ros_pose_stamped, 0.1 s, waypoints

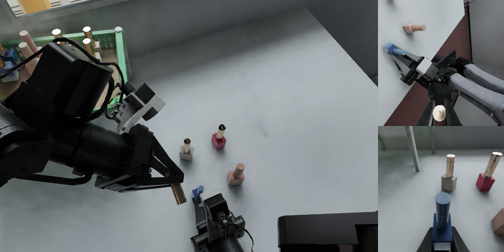R 189 -38 25, 90 32 -28, 34 -94 0, 20. L 172 17 225, -12 -79 -59, -14 -58 80, 14. Camera 24 13 627, 49 -5 -87, -6 -100 3
right_pose: {position: {x: 0.1892, y: -0.0384, z: 0.0252}, orientation: {x: -0.788, y: -0.138, z: -0.592, w: 0.101}}
right_gripper: {position: 0.0204}
left_pose: {position: {x: 0.1719, y: 0.0174, z: 0.2253}, orientation: {x: 0.888, y: -0.088, z: -0.024, w: 0.450}}
left_gripper: {position: 0.0141}

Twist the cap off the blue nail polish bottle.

right_pose: {position: {x: 0.1920, y: -0.0395, z: 0.0227}, orientation: {x: -0.789, y: -0.125, z: -0.593, w: 0.097}}
right_gripper: {position: 0.0000}
left_pose: {position: {x: 0.1692, y: 0.0224, z: 0.2139}, orientation: {x: 0.891, y: -0.066, z: -0.043, w: 0.446}}
left_gripper: {position: 0.0000}
